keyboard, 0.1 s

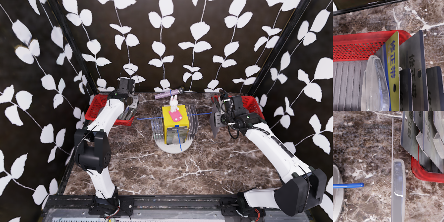R 274 654 490, -4 75 66, 100 -2 9, 2. L -207 682 629, -12 74 67, 97 22 -7, 19. Camera 874, 1 78 63, 100 -1 0

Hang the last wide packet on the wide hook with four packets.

R> a1 x2
